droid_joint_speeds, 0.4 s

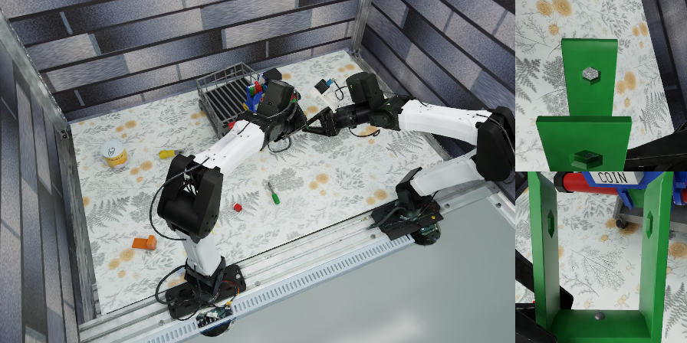R joints 23 62 39 -10 -32 11, 267 -96 186, 44 77 -47, 62 -64 -46, 16. L joints -52 89 72 -19 7 -50, 272 -70 215, 40 -70 -60, -25 -71 66, 36. Camera -344 303 955, 55 -22 -81, -38 -92 0

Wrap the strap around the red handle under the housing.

[0.00, 0.00, 0.00, 0.00, 0.00, 0.00, 1.00, 0.00, 0.01, 0.00, 0.00, 0.00, 0.00, 0.62]
